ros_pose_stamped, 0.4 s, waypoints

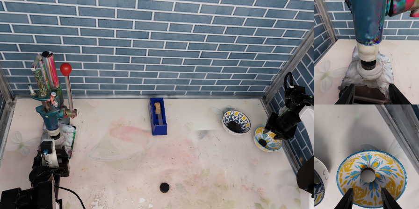R 492 -452 80, 15 -4 -99, -60 -80 -6, 44. L 460 369 68, 98 3 -21, 3 -100 0, 54. Camera 3 194 888, 61 -19 -77, -12 -98 14
right_pose: {position: {x: 0.4924, y: -0.4524, z: 0.0799}, orientation: {x: -0.946, y: 0.315, z: -0.077, w: 0.006}}
right_gripper: {position: 0.0439}
left_pose: {position: {x: 0.4602, y: 0.3692, z: 0.0682}, orientation: {x: -0.778, y: -0.012, z: -0.629, w: 0.010}}
left_gripper: {position: 0.0536}

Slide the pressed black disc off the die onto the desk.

right_pose: {position: {x: 0.4926, y: -0.4526, z: 0.0644}, orientation: {x: -0.926, y: 0.374, z: -0.050, w: 0.006}}
right_gripper: {position: 0.0427}
left_pose: {position: {x: 0.4918, y: 0.3738, z: 0.0667}, orientation: {x: -0.778, y: -0.013, z: -0.628, w: 0.012}}
left_gripper: {position: 0.0540}
